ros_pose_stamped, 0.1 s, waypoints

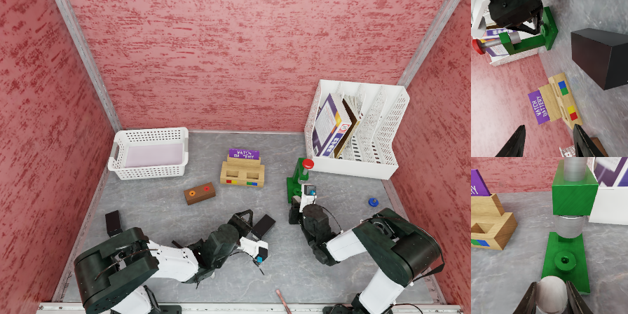R 363 -170 60, 93 9 -37, 7 -100 -6, 33. L 267 19 109, 81 -50 -32, -14 36 -92, 49. Camera -128 71 884, 64 -2 -77, 0 -100 2
right_pose: {position: {x: 0.3634, y: -0.1697, z: 0.0599}, orientation: {x: -0.827, y: -0.015, z: -0.560, w: 0.044}}
right_gripper: {position: 0.0327}
left_pose: {position: {x: 0.2672, y: 0.0194, z: 0.1091}, orientation: {x: -0.312, y: 0.750, z: -0.473, w: 0.342}}
left_gripper: {position: 0.0494}

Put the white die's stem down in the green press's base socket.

right_pose: {position: {x: 0.3979, y: -0.1842, z: 0.0708}, orientation: {x: -0.777, y: 0.001, z: -0.630, w: 0.003}}
right_gripper: {position: 0.0000}
left_pose: {position: {x: 0.2651, y: 0.0224, z: 0.1052}, orientation: {x: -0.311, y: 0.756, z: -0.463, w: 0.344}}
left_gripper: {position: 0.0505}
